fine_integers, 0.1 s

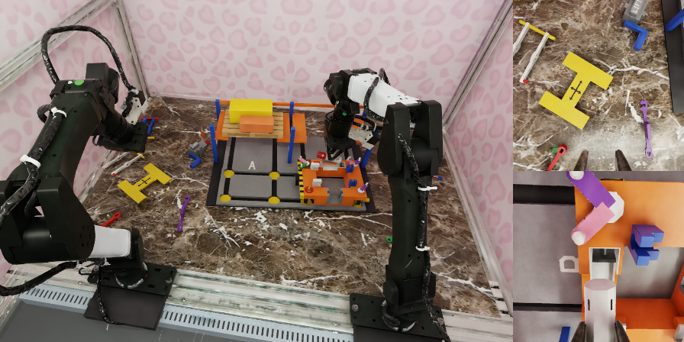R 405 -153 100, 1 5 -100, -99 -14 -1, 20. L 240 342 208, 42 -1 -91, -1 -100 1, 20. Camera -278 -32 746, 67 10 -74, 15 -99 0
40531,-15283,9969,-23350,20367,425,1956,24022,34156,20805,30580,-163,6812,1969

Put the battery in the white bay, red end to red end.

40307,-15300,9680,-23288,20568,570,0,24000,34164,20789,30590,-159,6796,1834
